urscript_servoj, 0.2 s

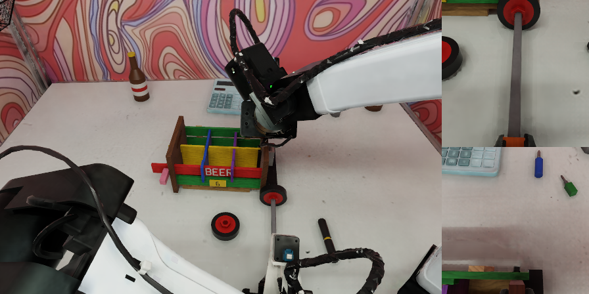R joints 40 91 58 -20 30 35, 356 -116 113, 71 -5 -70, -9 -100 -1, 10. L joints -101 131 87 -53 -60 -97, 72 -107 31, 86 -9 -49, -11 -99 -1, 14. Camera -127 -34 495, 74 2 -68, 0 -100 -3
servoj([0.7017, 1.5881, 1.0078, -0.3456, 0.5230, 0.6115]) # right
rq_move(229) # right
servoj([-1.7597, 2.2812, 1.5222, -0.9223, -1.0559, -1.6999]) # left
rq_move(218) # left

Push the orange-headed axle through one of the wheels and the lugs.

servoj([0.7000, 1.5861, 1.0127, -0.3601, 0.5002, 0.5989]) # right
rq_move(255) # right
servoj([-1.7148, 2.2857, 1.5205, -0.8732, -1.0697, -1.6526]) # left
rq_move(255) # left
